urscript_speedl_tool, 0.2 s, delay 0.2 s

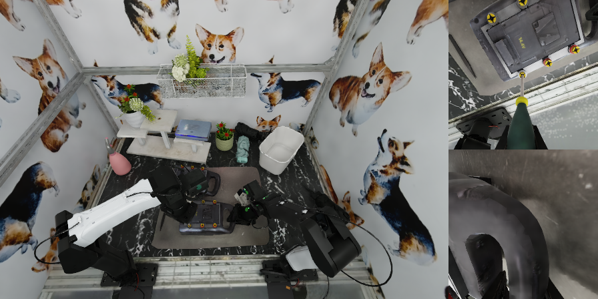R 26 841 312, -66 75 -4, 75 66 2, 32. L -147 671 263, 0 100 4, 90 2 -43, 19. Camera 880, -1 76 65, 100 1 0

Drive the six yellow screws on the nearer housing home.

speedl(in_tool([0.000, 0.000, 0.000, 0.00, 0.00, 0.00]), a=5) # right
rq_move(255) # right
speedl(in_tool([0.000, 0.000, 0.000, 0.04, 0.01, 2.01]), a=5) # left
rq_move(255) # left
